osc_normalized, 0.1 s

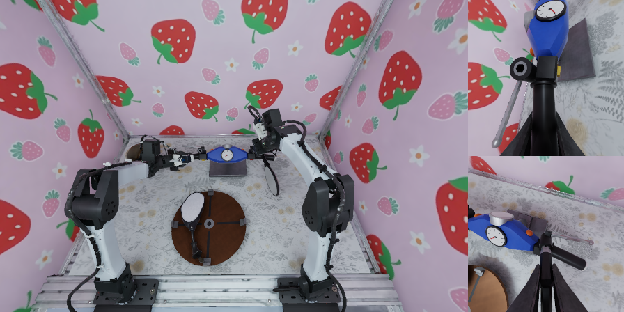R 493 -166 189, 50 24 -83, 33 -94 -7, 18. L 515 156 102, 54 -70 -46, -72 -11 -68, 29. Camera -51 -57 802, 63 0 -77, -1 -100 0

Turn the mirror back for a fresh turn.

[0.001, 0.001, 0.005, -0.177, -0.075, 0.265, 1.00, 0.000, 0.000, 0.000, 0.000, 0.000, 0.000, 1.00]
